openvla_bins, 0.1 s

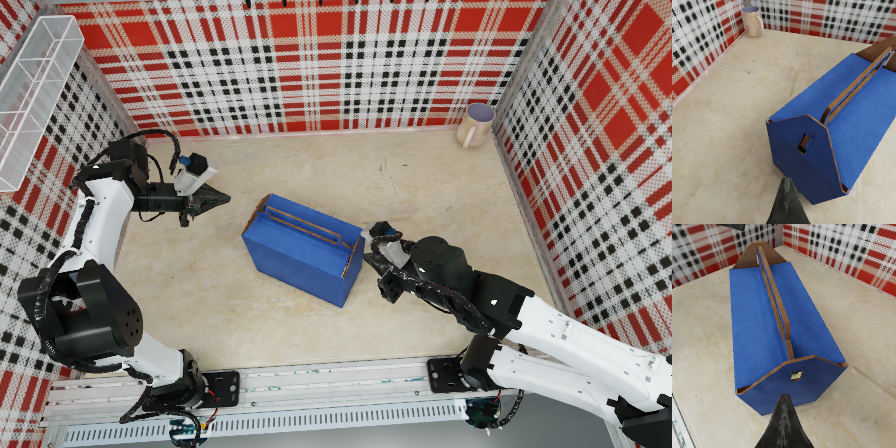R 63 67 704, -67 -23 70, 63 -67 39, 0. L -235 -53 763, 83 -1 56, 34 80 -49, 0. Camera 874, 0 -52 -86

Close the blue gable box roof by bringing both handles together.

125 127 130 128 128 128 0 128 128 128 128 128 128 0
